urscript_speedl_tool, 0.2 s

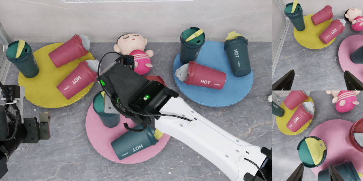R -67 642 355, -31 79 53, 95 30 10, 44. L -301 642 304, 2 64 77, 100 0 -2, 93. Camera 866, -2 86 51, 100 2 0

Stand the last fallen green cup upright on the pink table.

speedl(in_tool([-0.033, 0.029, -0.035, -0.20, -0.09, 0.70]), a=5) # right
rq_move(40) # right
speedl(in_tool([0.000, 0.000, 0.000, 0.00, 0.00, 0.00]), a=5) # left
rq_move(0) # left
